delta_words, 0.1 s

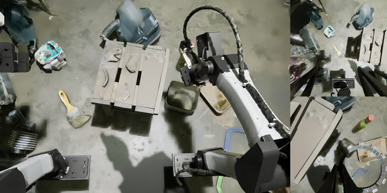R 196 645 315, -14 93 34, 92 -1 39, 15. L -314 463 260, -2 88 48, 100 0 3, 93. Camera 1020, 6 94 33, 100 -7 0

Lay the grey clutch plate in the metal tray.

R right 27 down 6 away 11 tipaway 2 ccw 5 tipleft 2 close 15 L right 0
